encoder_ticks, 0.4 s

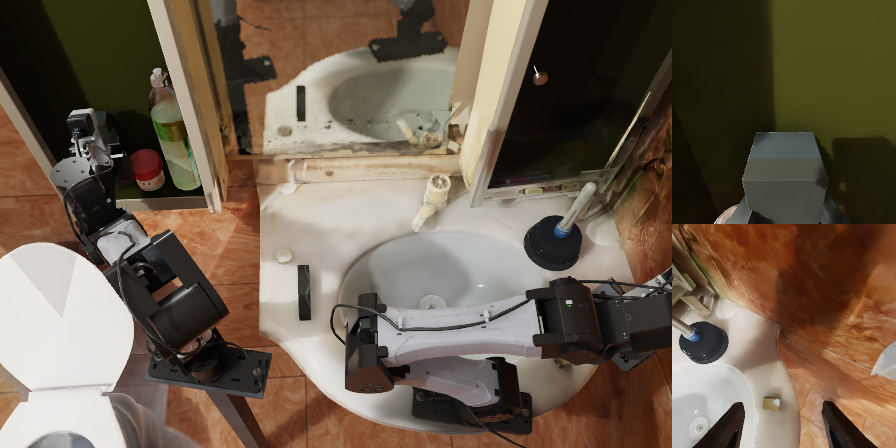R joints -83 38 55 -64 -24 -24, 97 -406 251, 49 -56 -67, -75 -67 0, 58. L joints 49 71 30 36 31 4, 309 459 232, 94 31 -11, 31 -95 -2, 33. Camera -271 -38 1051, 49 8 -87, 15 -99 0
1108,2481,2671,1325,1777,1770,58,2605,2858,2385,2454,2397,2090,33

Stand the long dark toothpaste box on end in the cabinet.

1108,2481,2671,1325,1777,1770,58,2602,2856,2384,2450,2395,2086,45
